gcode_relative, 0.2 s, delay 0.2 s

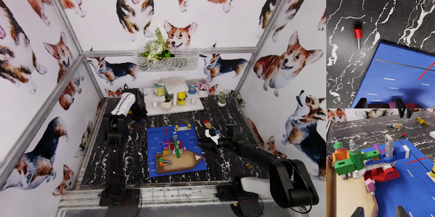R 230 -137 138, 22 93 -30, 97 -24 -4, 32. L 411 199 111, -12 -25 -96, 47 -87 17, 31. Camera -145 74 863, 66 -1 -75, -3 -100 -2

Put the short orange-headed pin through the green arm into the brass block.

T1 G91 G1 X-0.3 Y-0.4 Z0.2 A0.0 B0.0 C0.0 S31.6
T2 G91 G1 X7.2 Y4.4 Z-7.5 A1.2 B0.7 C-1.0 S29.7
